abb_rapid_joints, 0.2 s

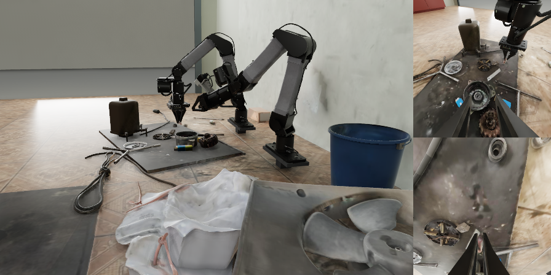R joints -10 104 65 -50 1 67, 311 -298 61, 1 -2 -100, -97 -24 -1, 9. L joints -49 77 32 19 0 0, 261 -46 172, 59 -68 -45, -76 -65 -1, 42. Camera 506 1255 410, -20 -94 -27, -98 21 0
T_ROB_R: MoveAbsJ [-9.6,104.0,65.3,-50.0,1.3,66.9], vmax, fine, tool0;
T_ROB_R: g_MoveTo 9.5;
T_ROB_L: MoveAbsJ [-49.0,77.1,31.9,19.4,0.4,-0.3], vmax, fine, tool0;
T_ROB_L: g_MoveTo 42.3;

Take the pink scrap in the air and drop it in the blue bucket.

T_ROB_R: MoveAbsJ [-6.1,102.2,73.3,-62.5,-2.1,65.9], vmax, fine, tool0;
T_ROB_R: g_MoveTo 0.0;
T_ROB_L: g_MoveTo 42.4;
